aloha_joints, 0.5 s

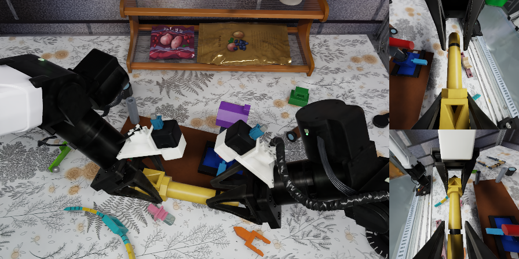R joints 37 61 31 -8 -39 -14, 172 -41 151, 10 87 -48, 95 -22 -20, 36. L joints -30 90 64 -57 46 64, 191 55 132, -29 -66 -69, -96 21 20, 38. Camera -30 4 590, 59 -2 -81, -2 -100 1
[-0.527, 1.577, 1.109, -0.986, 0.802, 1.124, 0.40, 0.650, 1.069, 0.549, -0.145, -0.688, -0.239, 0.38]

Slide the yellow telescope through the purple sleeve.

[-0.526, 1.582, 1.116, -0.989, 0.830, 1.133, 0.00, 0.602, 1.029, 0.555, -0.250, -0.722, -0.282, 0.38]
